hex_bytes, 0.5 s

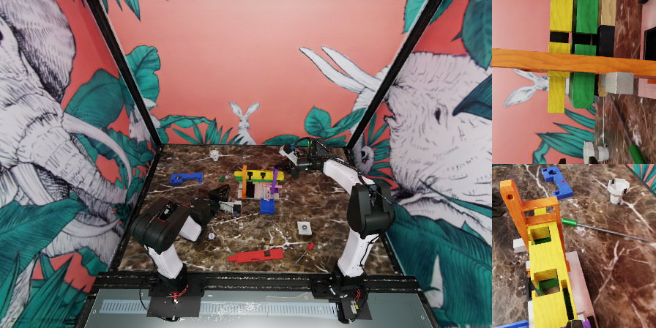R 151 688 559, -87 44 22, 26 3 96, 0. L -75 753 487, 48 11 87, 5 99 -15, 14. Camera 874, 1 77 64, 100 -1 0

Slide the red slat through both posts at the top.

93380676D7FD8037FAFFFA569036A657482567F62D
